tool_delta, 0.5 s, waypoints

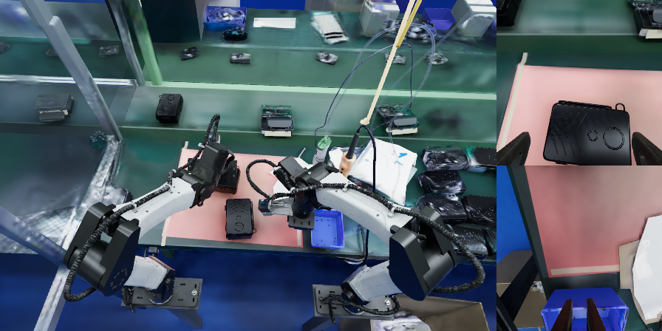R 145 807 351, -1 100 5, 12 -5 99, 13. L -96 775 517, 3 67 74, 100 1 -5, 93. Camera 891, 1 83 56, 100 -1 0

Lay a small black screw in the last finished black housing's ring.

R416524507491497499499 L423556440509504494501
